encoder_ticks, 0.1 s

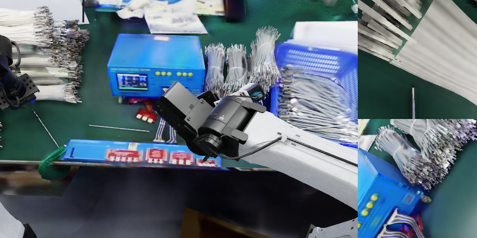R joints 53 93 78 -53 49 107, 315 -102 210, 75 -25 -61, -63 -53 -57, 29. L joints 14 119 91 -50 -5 -25, 423 433 53, 17 14 -98, 64 -77 0, 20. Camera 0 1 698, 50 -4 -87, -2 -100 3
2655,3108,2940,1446,2609,3261,29,2210,3397,3078,1474,1989,1759,20

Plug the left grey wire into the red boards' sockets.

2654,3109,2940,1443,2605,3259,29,2211,3403,3085,1459,1988,1759,20
